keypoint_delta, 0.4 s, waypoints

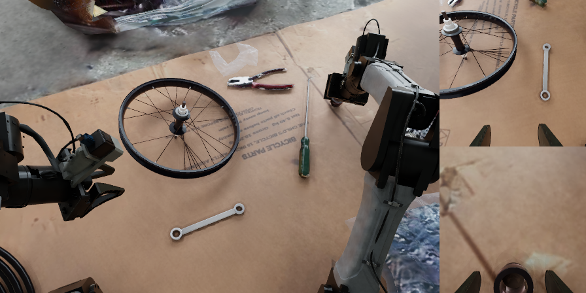R 356 661 559, 11 86 49, 97 0 -22, 62. L -189 497 211, 60 72 35, 51 -1 -86, 45. Camera 697, 1 87 50, 100 -1 0

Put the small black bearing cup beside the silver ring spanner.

R498515494495502496504502495 L500501499502500497498499505
